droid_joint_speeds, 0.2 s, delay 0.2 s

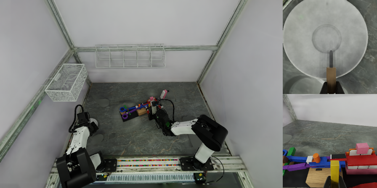R joints 46 99 37 45 20 11, 358 -22 130, 87 40 -28, 40 -91 -8, 9. L joints 23 65 32 -35 -4 -18, 212 405 58, 31 21 -93, 67 -74 5, 12. Camera -114 58 871, 64 -2 -77, -2 -100 1

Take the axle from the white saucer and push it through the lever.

[0.00, 0.00, 0.00, 0.00, 0.00, 0.00, 1.00, -0.16, 0.01, 0.16, -0.32, 0.42, 0.37, 0.99]
